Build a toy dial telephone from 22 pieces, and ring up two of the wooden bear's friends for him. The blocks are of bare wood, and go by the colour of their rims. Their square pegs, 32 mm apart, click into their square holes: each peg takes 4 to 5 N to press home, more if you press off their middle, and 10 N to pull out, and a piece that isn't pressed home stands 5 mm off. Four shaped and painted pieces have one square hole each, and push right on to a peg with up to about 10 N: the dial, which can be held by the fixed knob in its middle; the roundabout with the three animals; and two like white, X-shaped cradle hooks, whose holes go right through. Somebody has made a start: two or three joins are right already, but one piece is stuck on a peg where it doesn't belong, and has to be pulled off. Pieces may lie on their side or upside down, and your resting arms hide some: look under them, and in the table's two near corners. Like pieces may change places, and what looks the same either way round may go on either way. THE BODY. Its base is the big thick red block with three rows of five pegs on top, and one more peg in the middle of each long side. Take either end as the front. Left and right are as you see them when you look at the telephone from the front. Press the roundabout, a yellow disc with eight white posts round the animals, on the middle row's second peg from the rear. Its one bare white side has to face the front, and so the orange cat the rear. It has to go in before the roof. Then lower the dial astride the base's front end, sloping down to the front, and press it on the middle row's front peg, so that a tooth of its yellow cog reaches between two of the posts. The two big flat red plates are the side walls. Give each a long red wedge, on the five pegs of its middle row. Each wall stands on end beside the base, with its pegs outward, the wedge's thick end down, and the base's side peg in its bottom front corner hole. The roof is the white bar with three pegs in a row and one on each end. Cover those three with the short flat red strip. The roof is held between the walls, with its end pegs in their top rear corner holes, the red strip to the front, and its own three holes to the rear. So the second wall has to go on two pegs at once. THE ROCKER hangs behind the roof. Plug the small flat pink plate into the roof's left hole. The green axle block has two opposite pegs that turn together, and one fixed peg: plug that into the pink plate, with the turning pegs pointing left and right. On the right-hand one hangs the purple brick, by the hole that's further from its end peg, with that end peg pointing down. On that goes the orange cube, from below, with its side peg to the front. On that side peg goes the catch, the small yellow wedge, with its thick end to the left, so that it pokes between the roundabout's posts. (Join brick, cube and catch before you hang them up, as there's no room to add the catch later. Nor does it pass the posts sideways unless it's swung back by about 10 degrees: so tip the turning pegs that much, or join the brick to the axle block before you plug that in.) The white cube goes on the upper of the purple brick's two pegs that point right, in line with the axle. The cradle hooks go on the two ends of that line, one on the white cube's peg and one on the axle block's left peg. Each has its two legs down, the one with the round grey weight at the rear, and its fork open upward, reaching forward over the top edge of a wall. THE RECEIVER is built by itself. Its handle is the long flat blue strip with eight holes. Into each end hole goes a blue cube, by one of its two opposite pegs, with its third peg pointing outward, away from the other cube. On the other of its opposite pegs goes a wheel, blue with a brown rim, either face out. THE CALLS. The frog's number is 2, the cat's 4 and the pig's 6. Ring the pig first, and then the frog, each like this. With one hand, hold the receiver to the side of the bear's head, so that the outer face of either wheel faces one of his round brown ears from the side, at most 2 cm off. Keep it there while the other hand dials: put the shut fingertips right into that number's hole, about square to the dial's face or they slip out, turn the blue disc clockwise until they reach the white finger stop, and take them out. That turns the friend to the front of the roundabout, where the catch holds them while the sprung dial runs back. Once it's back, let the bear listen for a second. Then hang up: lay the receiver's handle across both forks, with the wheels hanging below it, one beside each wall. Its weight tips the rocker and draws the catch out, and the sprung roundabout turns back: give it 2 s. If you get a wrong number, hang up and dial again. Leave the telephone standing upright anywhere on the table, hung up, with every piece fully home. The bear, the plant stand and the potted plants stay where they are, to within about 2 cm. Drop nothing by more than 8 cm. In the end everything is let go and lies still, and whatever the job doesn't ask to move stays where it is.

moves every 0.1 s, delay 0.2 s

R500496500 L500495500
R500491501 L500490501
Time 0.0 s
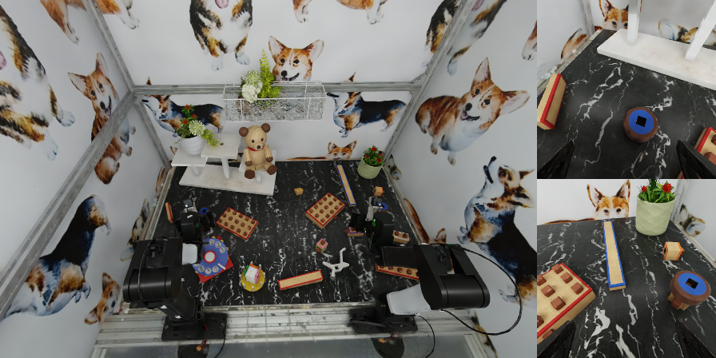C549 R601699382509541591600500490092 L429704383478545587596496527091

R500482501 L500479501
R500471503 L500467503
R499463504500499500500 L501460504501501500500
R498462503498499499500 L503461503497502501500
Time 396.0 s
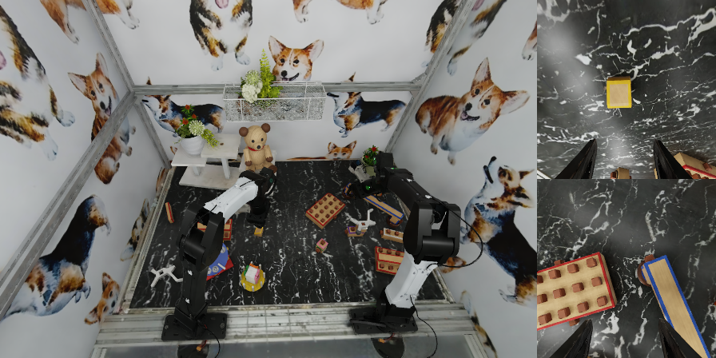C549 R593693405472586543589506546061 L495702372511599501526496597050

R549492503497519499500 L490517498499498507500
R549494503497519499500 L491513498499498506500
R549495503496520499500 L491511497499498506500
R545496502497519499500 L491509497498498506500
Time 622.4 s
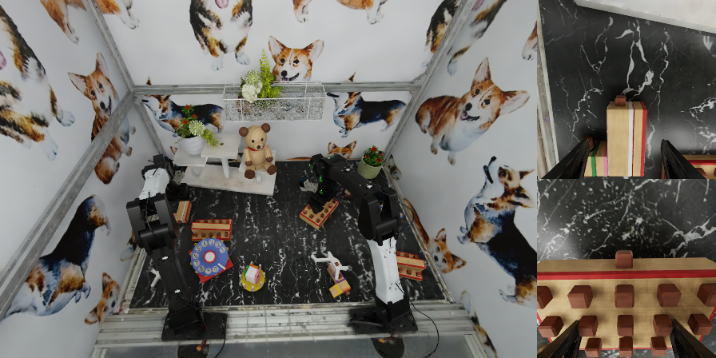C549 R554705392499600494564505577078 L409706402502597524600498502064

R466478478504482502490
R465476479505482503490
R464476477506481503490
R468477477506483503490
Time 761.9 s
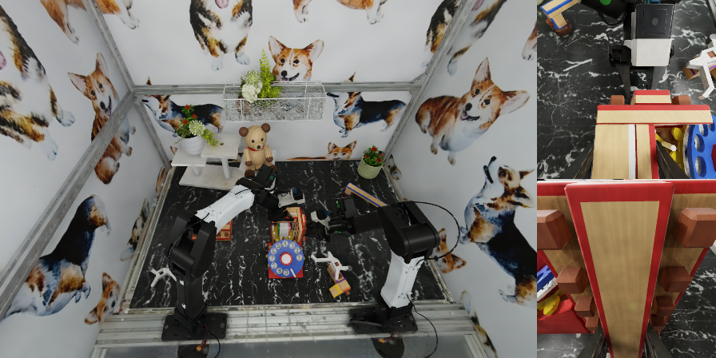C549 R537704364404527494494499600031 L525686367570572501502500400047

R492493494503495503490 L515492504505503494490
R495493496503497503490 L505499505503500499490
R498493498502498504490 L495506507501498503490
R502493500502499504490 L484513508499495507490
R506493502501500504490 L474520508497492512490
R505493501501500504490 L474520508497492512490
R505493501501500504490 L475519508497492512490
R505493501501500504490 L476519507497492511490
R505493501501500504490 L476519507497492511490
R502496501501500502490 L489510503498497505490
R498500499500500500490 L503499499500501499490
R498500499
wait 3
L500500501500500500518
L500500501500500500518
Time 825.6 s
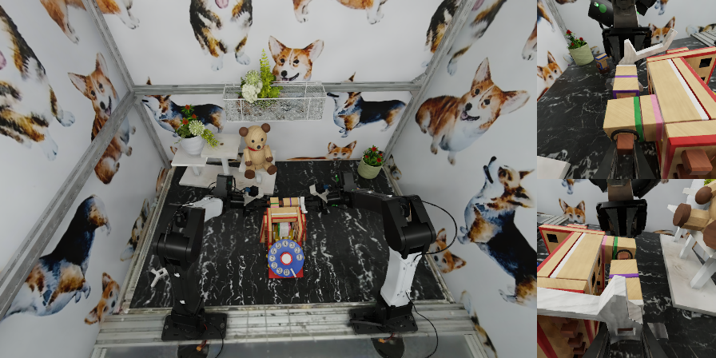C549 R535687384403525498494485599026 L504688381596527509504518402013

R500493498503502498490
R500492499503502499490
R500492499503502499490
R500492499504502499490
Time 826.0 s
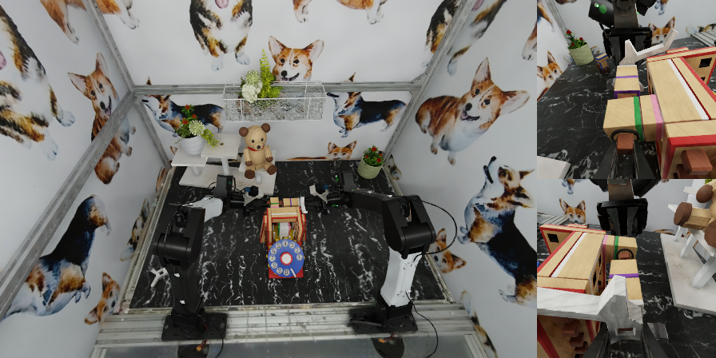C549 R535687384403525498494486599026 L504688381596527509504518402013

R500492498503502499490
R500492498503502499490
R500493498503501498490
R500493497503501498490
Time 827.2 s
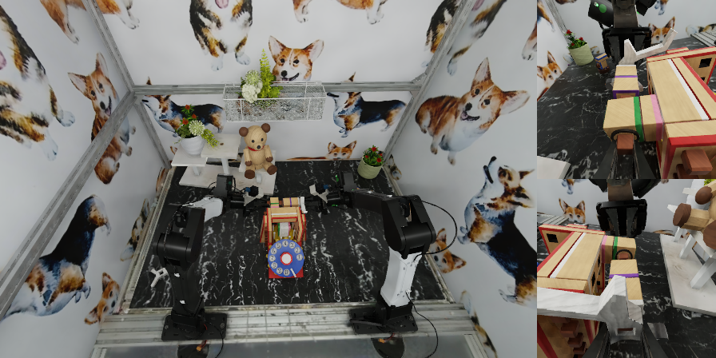C549 R535687384403525498494485599026 L504688381596527509504518402013

R500493497503501498490
R500493497503501498490
R500492498503502499490
R500492499503502499490
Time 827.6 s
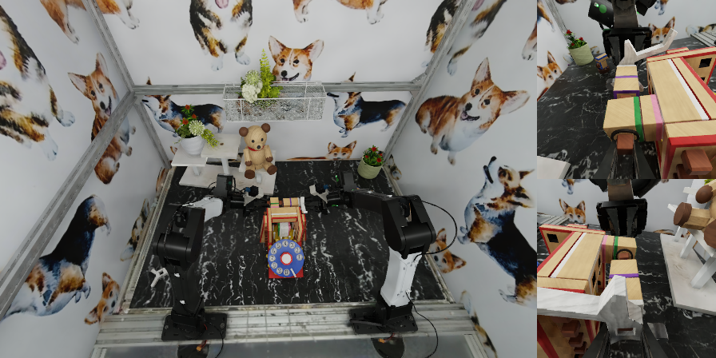C549 R535687384403525498494485599026 L504688381596527509504518402013

R500492499504502499490
R500492498503501499490
R500492498503502499490
R500493498503502498490
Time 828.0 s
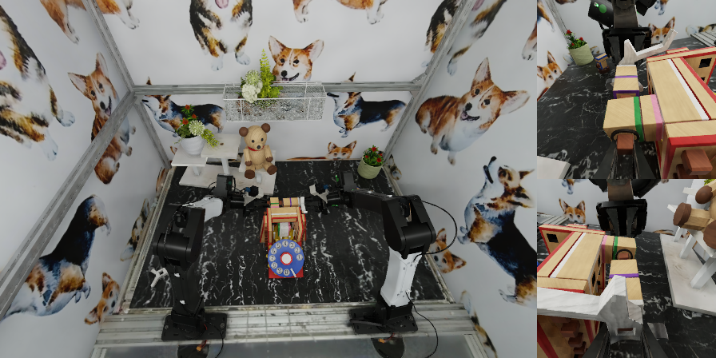C549 R535687384403525498494485599026 L504688381596527509504518402013

R500489497503501498490
R501486496503501498490
R500486496503502498490
R500486497504502499490
R500490499504501499490
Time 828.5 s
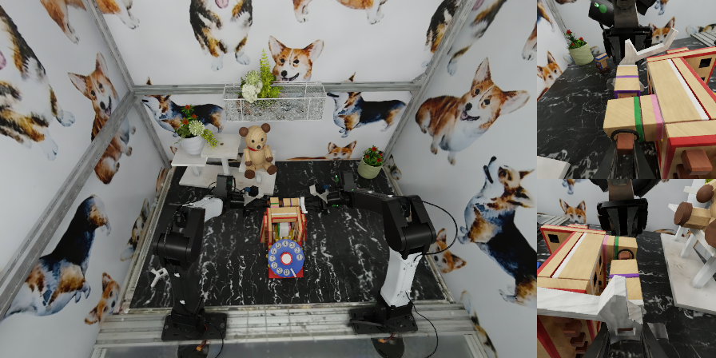C549 R535687384403525498494486599026 L504688381596527509504518402013

R500496500504501499490
R500498500503501499490
R500498500503502499490
R500497500503502499490
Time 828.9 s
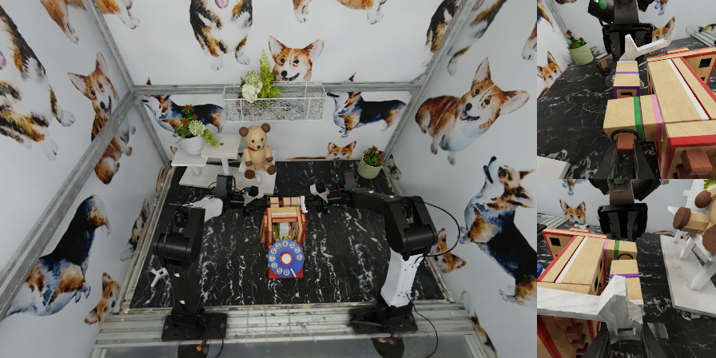C549 R535686384403525498494485599026 L504688381596527509504518402013

R500498499503501499490
R500499498
R500499498
R500499498
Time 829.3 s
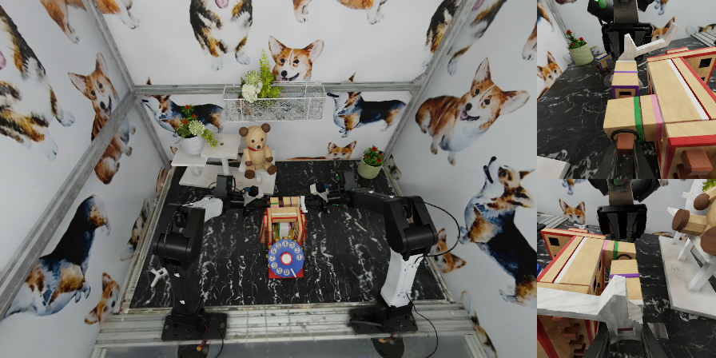C549 R535685384403525499494483598026 L504688381596527509504518402013

R500499498
R500499498
R500499498
R500497499
R500495500
R501496501
R500496501
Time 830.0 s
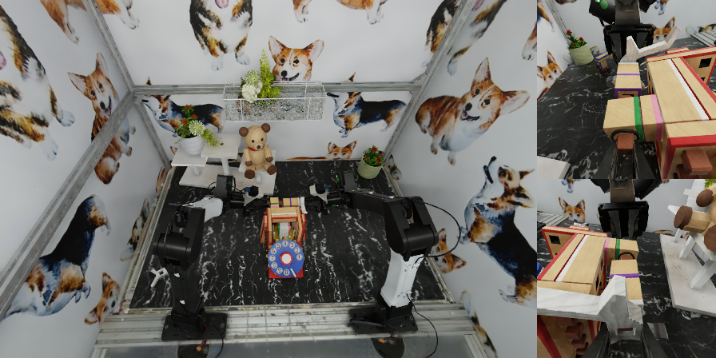C549 R535686383403526499495484599026 L504688381596527509504518402013

R500497501
R500497501
R500496501
R500497501
R500497501
R501497501
R500497501
R500497501
R500497501
R500497501
R500497501
R500497500
R500497500
R500497500
hold
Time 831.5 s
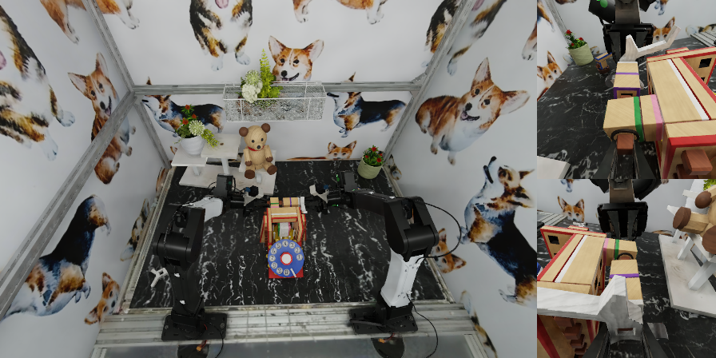C549 R535686384403526500495483598026 L504688381596527509504518402013

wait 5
R498500500
R496500500
R493500499
R492500500
R494501500
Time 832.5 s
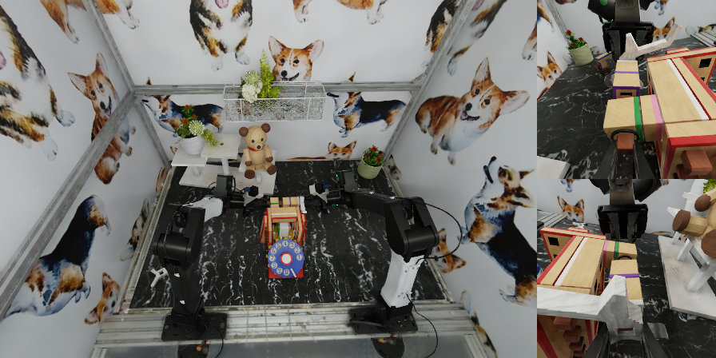C549 R534685384403526500495481598026 L504688381596527509504518402013

R496500500
hold
hold
hold
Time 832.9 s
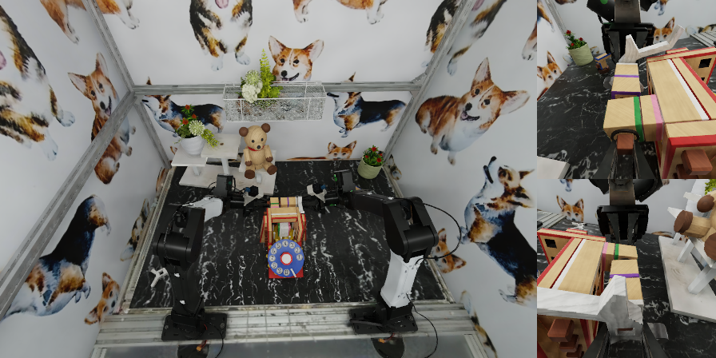C549 R532685383404526500495481598026 L504688381596527508504518402013

R494499497499498501490 L503497498501502499490
R489498494498496503490 L505495496502503498490
R487497492499495503490 L508494494502504498490
R485496490500494503490 L511493493502505497490
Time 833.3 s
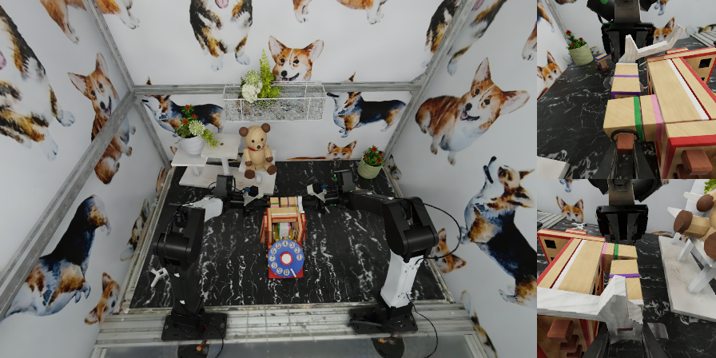C549 R532685384404526500495482598026 L504688381596527508504518402013

R483495487500492504490 L514492491503507497490
R481494485500491504490 L517490489503508496490
R481494483500490505490 L519489487504509496490
R479492482501489505490 L522488486504510496490
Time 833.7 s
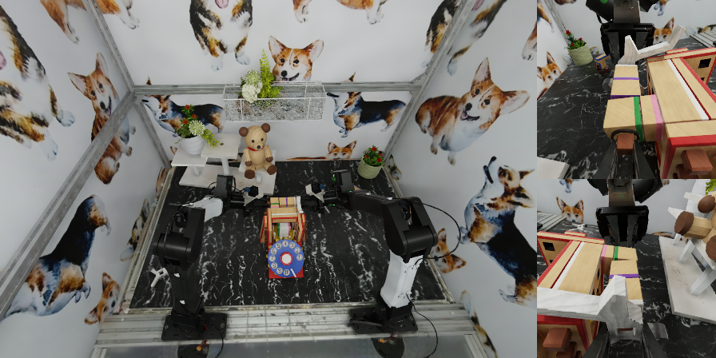C549 R531685383404526500495482598026 L504688381596527508503518402013

R476490478500487506490 L525486483505512494490
R473488475500485507490 L528483480506513493490
R474488474499485508490 L528482480507514493490
R474487473499484509490 L528480479508515492490
R474486471498484509490 L528478479508515492490
R473485470498483510490 L528477478509516491490
R474485470498483510490 L528477478509516491490
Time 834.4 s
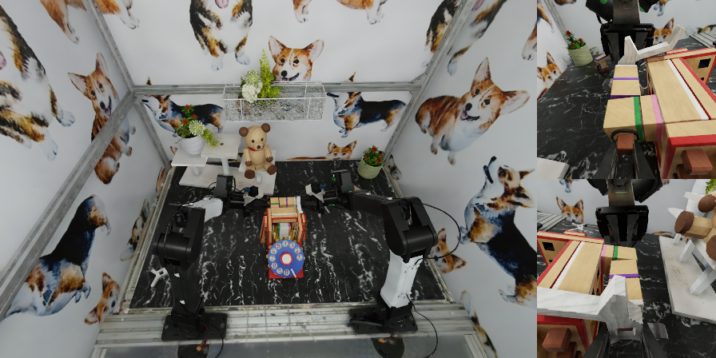C549 R531685383404526500495482598026 L504688381596527508503518402013

R474485470498483510490 L528477478509516491490
R479490479500487507490 L522484484506511494490
R485494487501492504490 L515491490503507497490
R489496490501493504490 L511493493503505498490
R493497494500495503490 L507494496502503498490
R498499497500497502490 L501496500501501499490
R504501501499500501490 L496498503501499500490
R503501501 L497498503
R503501500 L497498502
L497498502
L497498502
R500501499500499501490 L499499502
R498501499 L500500501500500500490
R498501499
hold
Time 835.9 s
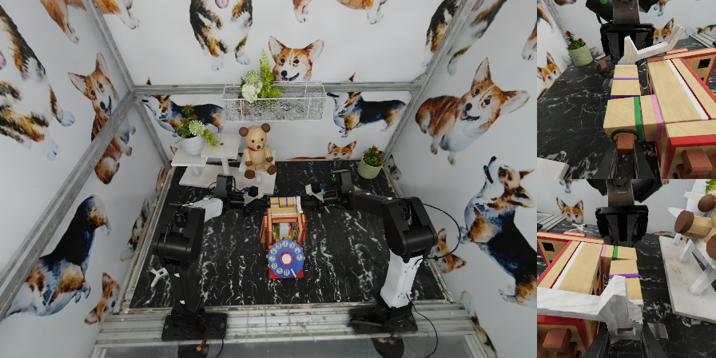C549 R531685383404526500495483598026 L504688381596527508503518402013

hold
hold
L500500501500499500518
L500500501500500500518
L500500501500499500515
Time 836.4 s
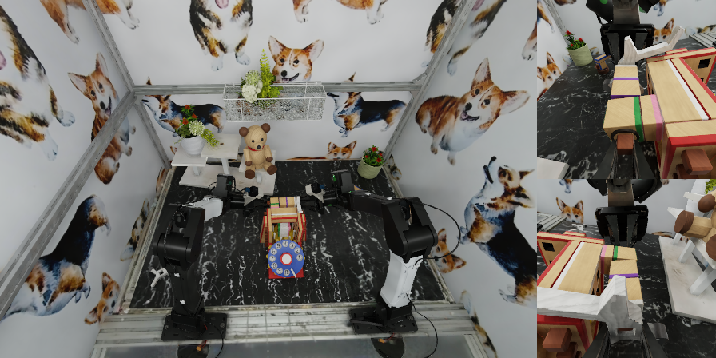C549 R531685383403526500495483598026 L504688381596527508503518402013

L500499504
L500499505
L500499505503498501500
L500499506503498501500
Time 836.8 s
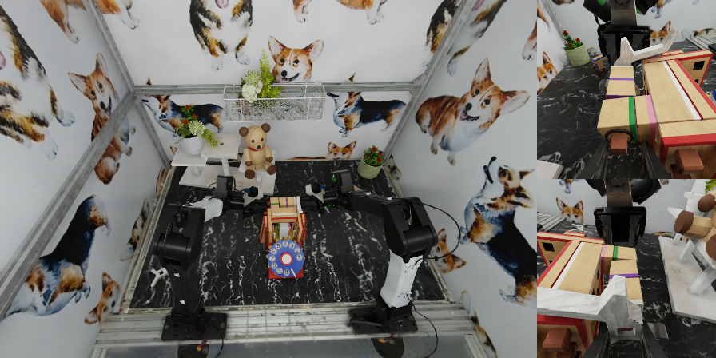C549 R531685383403526500495483598026 L504688379596526506502515401029

L500499506503498501500
L495497506503498501500
L490496505503498502500
L482494505503498502500
L477491505504498501500
L465495507503494505500
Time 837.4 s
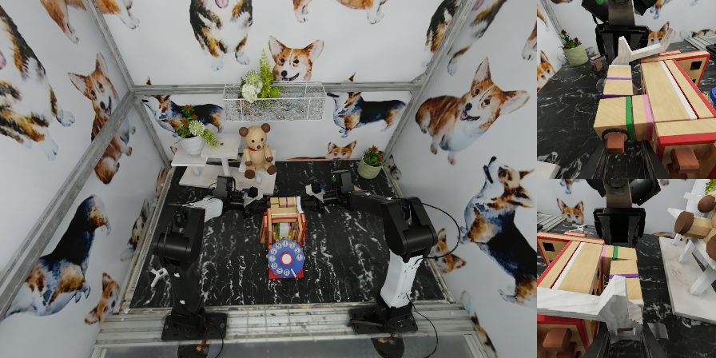C549 R531685383403525499495482598026 L504688378596526505501514401029

L457498510503490509500
L454504513503486515510
L453509516504484520510
L466509516505487518506
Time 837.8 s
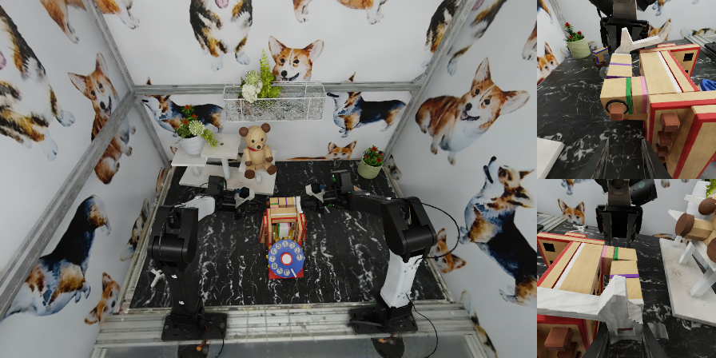C549 R531685383403525499494482598026 L494688378595529508505511401032

L463514515504486520505
L459518514502485522505
L463515513503487519500
L458517510501486521500
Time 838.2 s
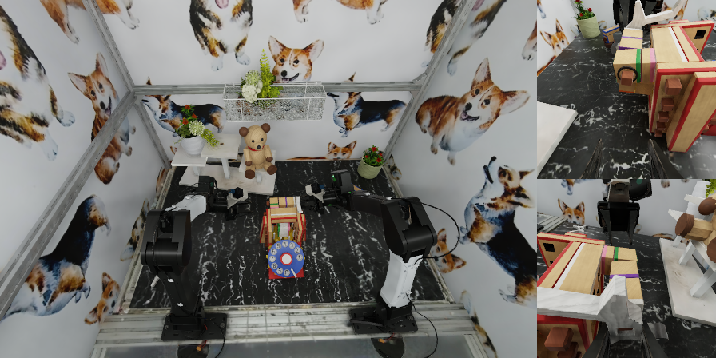C549 R531685383403525499494482598026 L485691379590541517514511402042

L455521506499486523500
L460519505500487520500
L456519502499487522500
L453520500498487523500
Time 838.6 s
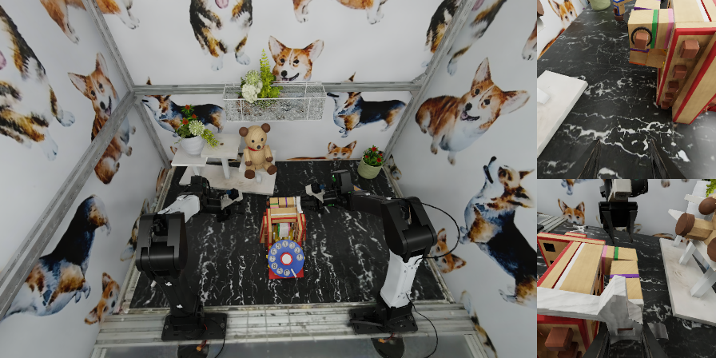C549 R531685383403525499494482598026 L476695380580554525523511403043

L457517501499488521500
L453518498498488522500
L450519494496488523500
L454516495497489521500
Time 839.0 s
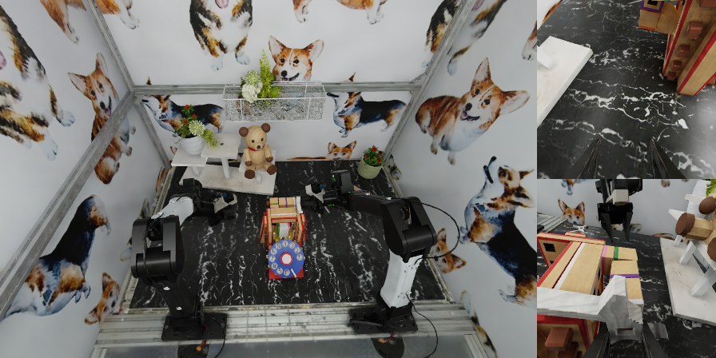C549 R531685383403525499494482598026 L467699378569566530530511405043

L451515492496489522500
L450515488495489524500
L453514489495491522500
L451513485494491523500
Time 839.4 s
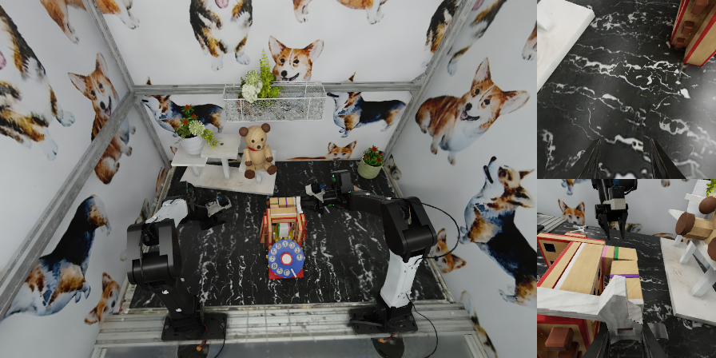C549 R531685383403525499494483598026 L457703374556577531536511407043

L449514482493491523500
L452512482493491522500
L451510479492491523500
L450509476491492523500
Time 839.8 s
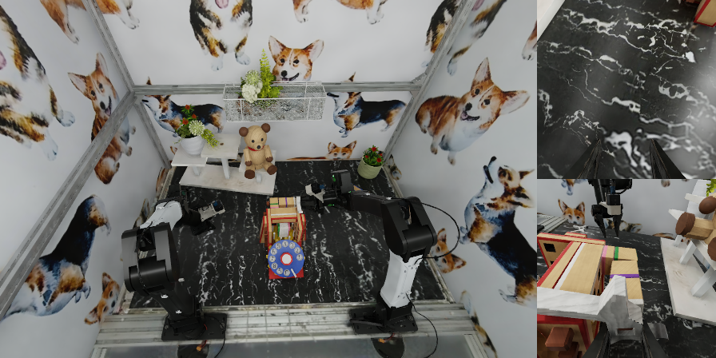C549 R531685383403525499494483598026 L448706370544585529540510409043

L453509476492492522500
L451508473491493522500
L451507470489493523500
L453504471490494522500
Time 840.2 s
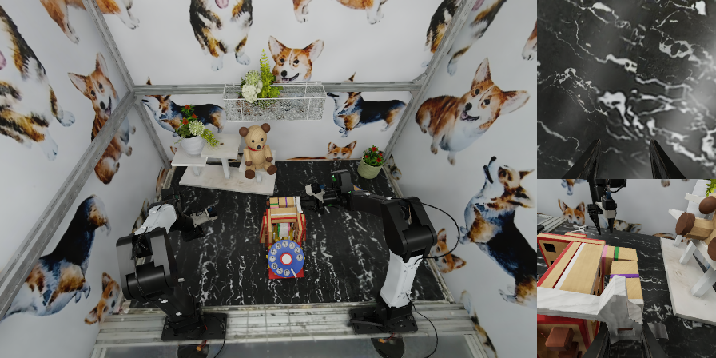C549 R531685383403525499494483598026 L437708362527593523546509411043

L454503467488494522500
L454502464487494522500
L456501465487495521500
L456500462487495521500
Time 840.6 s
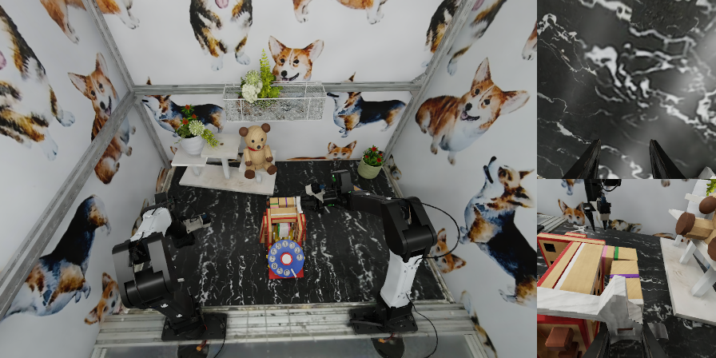C549 R531685383403525499494483598026 L427709354513598515549507413043

L457498459486495521500
L459497460486496520500
L461495462486496519500
L465496466486497518500
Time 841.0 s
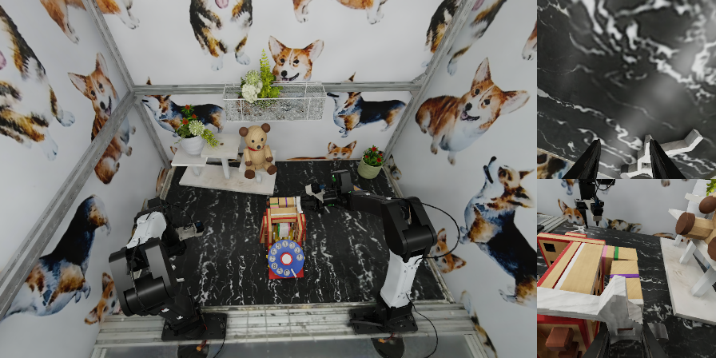C549 R531685383403525499494483598026 L419710343499600504552504415043

L469496469487498517500
L473496475490498514500
L475497478491498513500
L476499481493498512500
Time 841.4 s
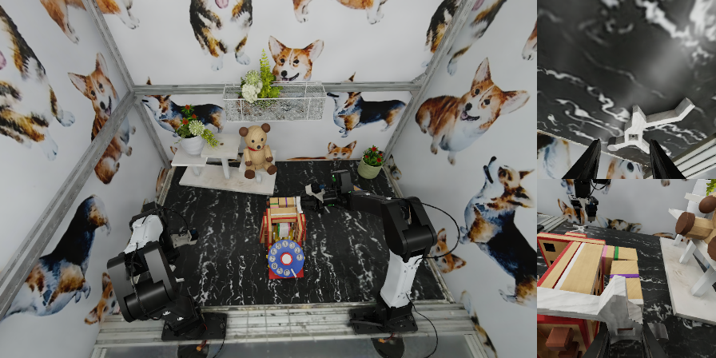C549 R531685383403525499494483598026 L413709335490599494553500415043

L478500483493499511500
L479500484494499510500
L480498489495499510500
L481501491496499509500
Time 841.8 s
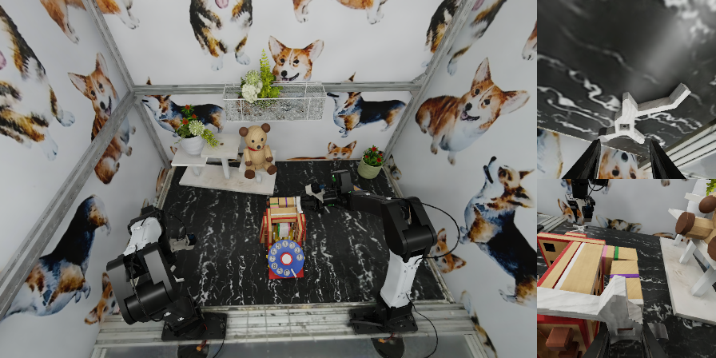C549 R531685383403525499494483598026 L411710331486598489554498416043

L482503493497499509500
L482505494498499508500
L482503496498499508500
L482500497498499508500
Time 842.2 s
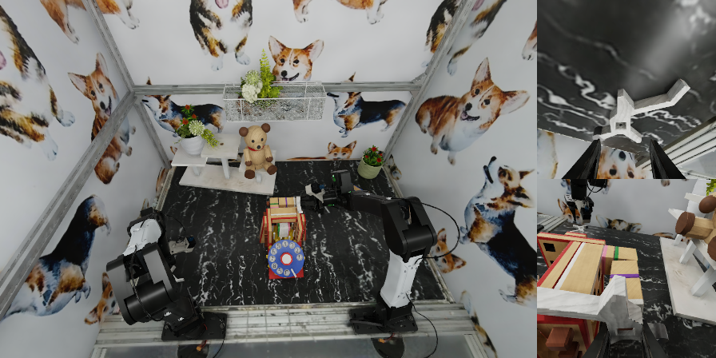C549 R531685383403525499494483598026 L410711329485598487554497416043

L483499498498499508500
L484499497498499508500
L484499497498499508500
L484499497498499508500
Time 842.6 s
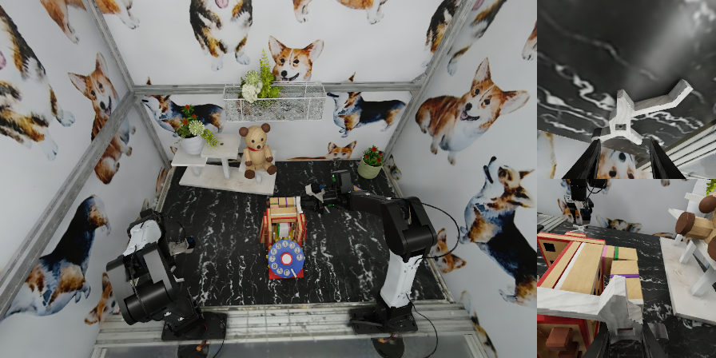C549 R531685383403525499494483598026 L410712329485598487554497416043

L484498496497499508500
L484498496497499508500
L484498496497499508500
L485498496497499508500
L485498496498499508500
L485498496498499507500
L485498496498499507500
L485498497498499508500
L484498497498499508500
L484498497497499508500
L485498497498499508500
L485498497498499508500
L485498497498499508500
L485498497498499508500
L485498497498499508500
L486498497498499507500
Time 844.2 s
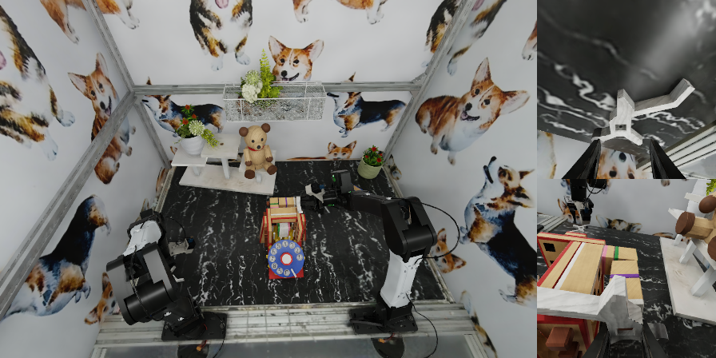C549 R531685383403525499494483598026 L409712329484598487554498416044

L489498497498499505500
L493499498498500503500
L496499499
L497499499
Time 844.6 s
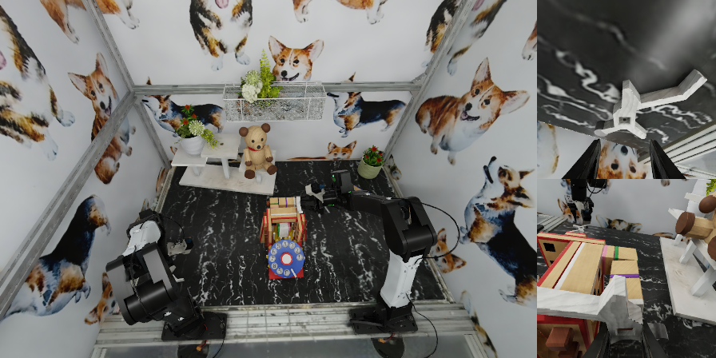C549 R531685383403525499494483598026 L406712328480597486555500416044

L497499499
L497499499
L494506499
L492512498499500502500
L491518497
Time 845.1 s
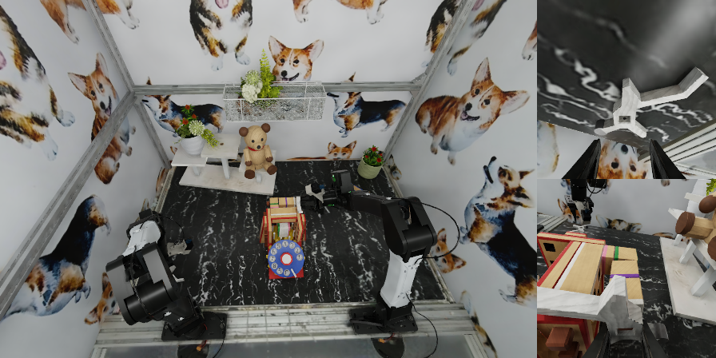C549 R531685383403525499494483598026 L406712328479597486554500416044

L491519497
L492514499
L492511501
L493510500
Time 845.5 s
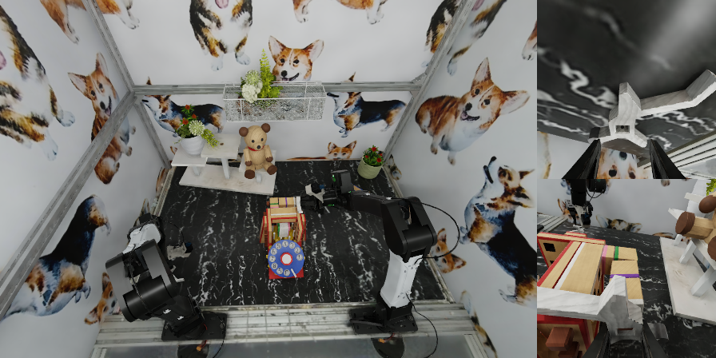C549 R531685383403525499494483598026 L405716327479597485555499416044

L494511499
L495511498
L495511499
L495509498
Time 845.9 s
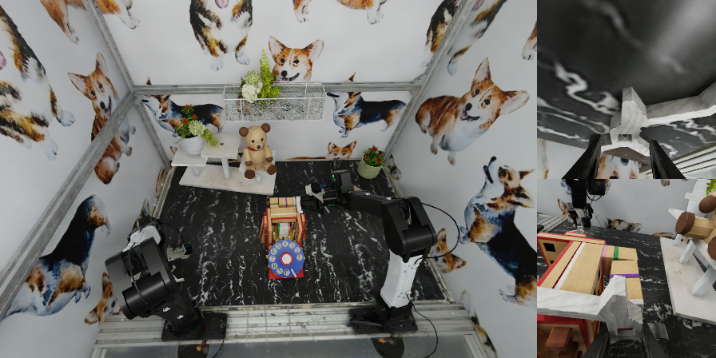C549 R531685383403525499494483598026 L404719327478597486555500416044

L496507497
L497505498
L498503498
L498503499
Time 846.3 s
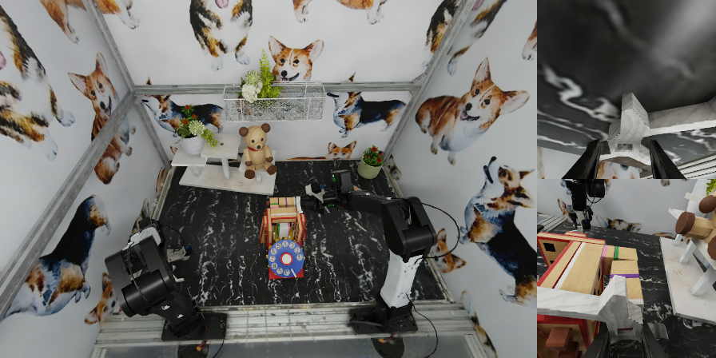C549 R531685383403525499494483598026 L403721326478597486555501416044

L498503498
L498503498
L498503497
L498503497
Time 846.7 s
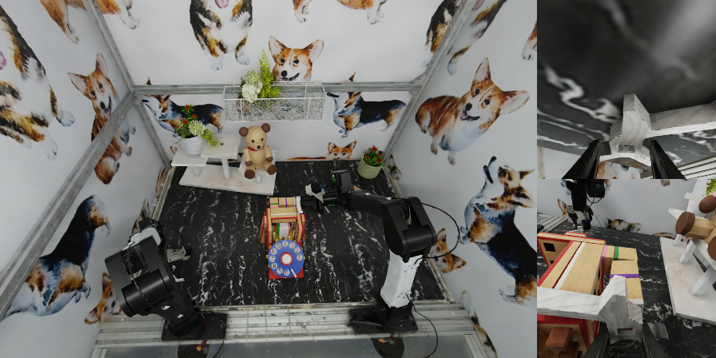C549 R531685383403525499494483598026 L403721327478597487554501416044

L499503497
L499502497
L498502497
L498502498
L498502498
L498502498
L498502498
L498502498
L499502498
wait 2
L499500500500500500460
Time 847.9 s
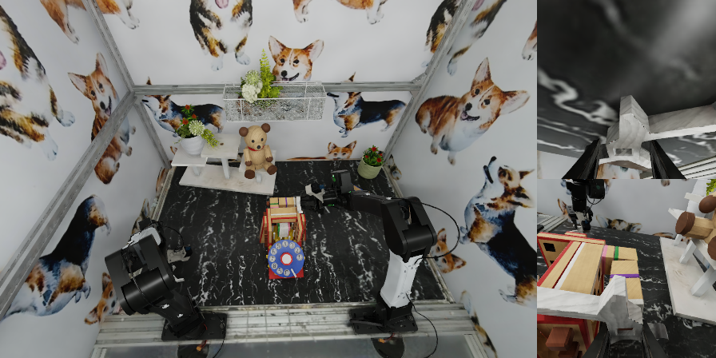C549 R531685383403525499494483598026 L403722326478596485554500416044

L499500500500500500460
L499500500500500500476
L500499500500500500476
L500499500500500500476
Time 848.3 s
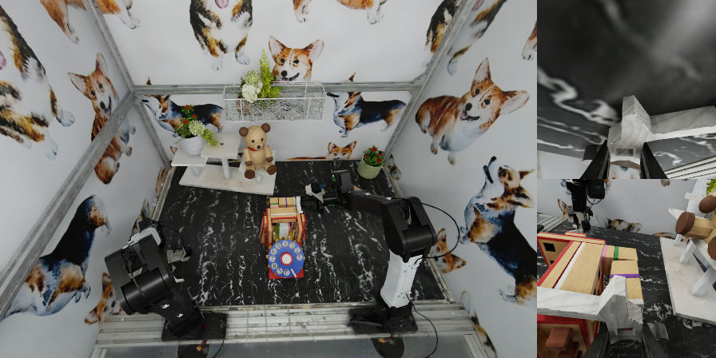C549 R531685383403525499494483598026 L403722326478596485554500416025

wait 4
L500493501
L499486501
L500473502
L499461505502500500490
L506464518507502496490
L516475528510503492490
L520488528509504490490
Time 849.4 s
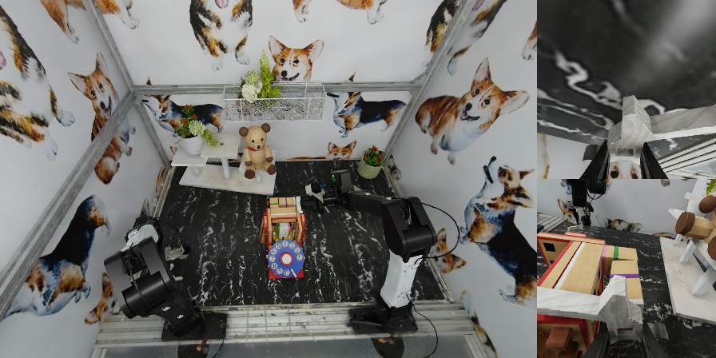C549 R531685383403525499494483598026 L402717326478596484554499416026

L527494533510504487490
L529496539512504485490
L529497541513503485490
L531496543514503485490
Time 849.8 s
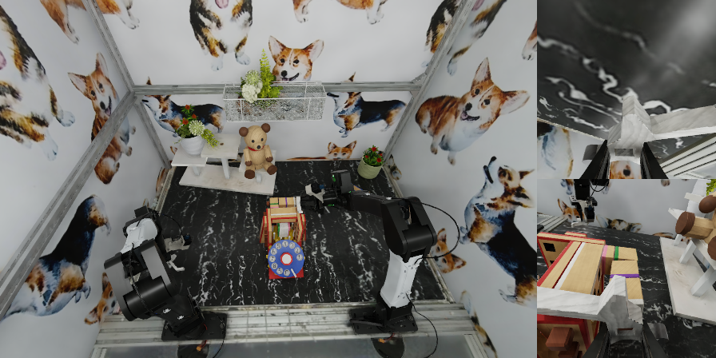C549 R531685383403525499494483598026 L406711334484599494551502414026

L533495544515504484490
L531494544515504485490
L533493546515504484490
L535491546515504483490
